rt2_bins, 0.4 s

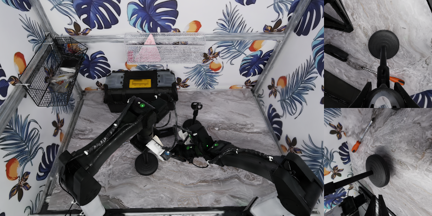R 249 10 119, 19 75 -63, -7 -63 -77, 5. L 237 111 212, 5 3 -100, -76 65 -2, 34. Camera -118 54 883, 64 -1 -77, -2 -100 0

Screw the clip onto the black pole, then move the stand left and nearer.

0 133 92 127 122 129 105 188 132 89 128 125 124 108 255
